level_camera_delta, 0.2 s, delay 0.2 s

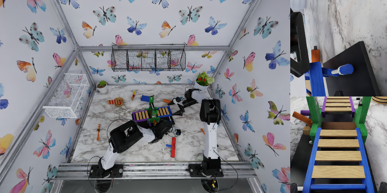R 205 808 525, -90 39 -19, -21 1 98, 94. L 172 834 429, 48 48 74, -13 87 -48, 0. Camera 881, 0 78 63, 100 0 0

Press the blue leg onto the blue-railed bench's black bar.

R500500500500500500501 L506510507500501501500
